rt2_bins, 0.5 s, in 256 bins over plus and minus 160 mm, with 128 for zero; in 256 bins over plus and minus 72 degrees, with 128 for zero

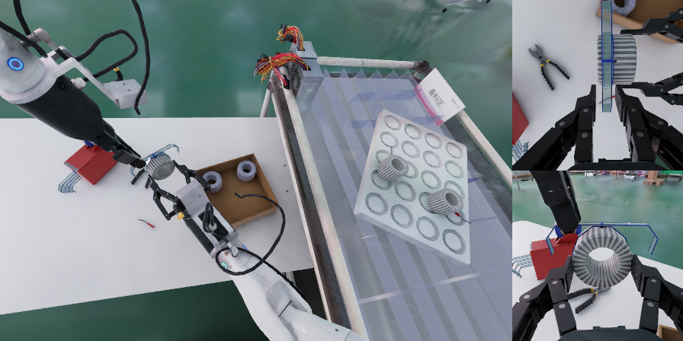R 424 124 194, 79 60 -11, 61 -80 1, 62. L 429 173 235, 6 -27 -96, -79 -60 12, 21. Camera 147 -4 717, 46 -18 -87, -9 -98 15

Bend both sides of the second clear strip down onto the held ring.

0 128 128 128 128 128 128 139 134 125 143 133 127 122 198
